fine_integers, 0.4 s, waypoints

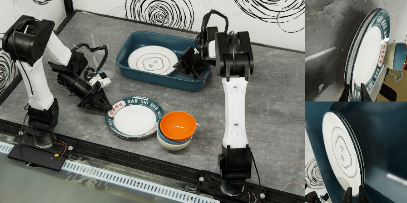R 448 -11 54, 18 77 -61, -17 -59 -79, 9. L 176 162 40, -1 -81 -58, 1 -58 81, 15. Camera -765 -302 1089, 68 22 -70, 31 -95 0
44768,-1090,5373,-22124,2858,-1116,881,17622,16200,4017,21920,20,-127,1550

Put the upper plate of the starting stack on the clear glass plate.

44338,-1542,8373,-22270,2964,-1184,800,17732,15832,3800,21915,-28,30,1550
